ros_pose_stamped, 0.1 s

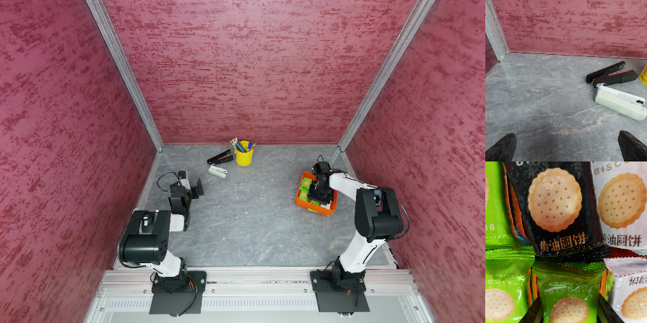R 341 -295 33, 13 -7 -99, -40 -91 1, 41. L 397 315 115, 96 5 -28, 7 -100 5, 92. Camera -131 74 893, 64 -1 -77, -1 -100 1
right_pose: {position: {x: 0.3412, y: -0.2954, z: 0.0327}, orientation: {x: 0.976, y: -0.205, z: 0.073, w: 0.018}}
right_gripper: {position: 0.0405}
left_pose: {position: {x: 0.3969, y: 0.3148, z: 0.1148}, orientation: {x: 0.799, y: 0.043, z: 0.600, w: 0.001}}
left_gripper: {position: 0.0920}

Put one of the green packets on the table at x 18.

right_pose: {position: {x: 0.3422, y: -0.2946, z: 0.0355}, orientation: {x: 0.976, y: -0.205, z: 0.073, w: 0.020}}
right_gripper: {position: 0.0386}
